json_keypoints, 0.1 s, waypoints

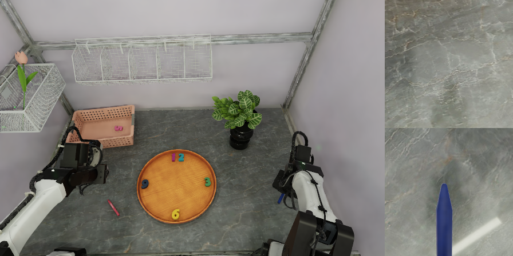R 237 -407 80, 24 -16 -96, -60 -80 -2, 7. L 306 274 131, 55 -6 -83, -10 -100 0, 44. Camera -121 -68 876, 64 0 -76, -2 -100 -2
{"right": {"points": [208.6, -387.9, 195.3, 245.1, -395.7, 80.5, 228.6, -417.6, 80.0]}, "left": {"points": [239.4, 281.0, 231.1, 302.5, 242.2, 131.5, 308.8, 305.6, 131.2]}}

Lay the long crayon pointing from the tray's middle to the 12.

{"right": {"points": [234.1, -271.9, 223.5, 264.2, -274.1, 106.7, 253.4, -295.3, 106.8]}, "left": {"points": [239.4, 282.4, 230.7, 303.2, 243.4, 131.8, 309.6, 305.8, 131.2]}}
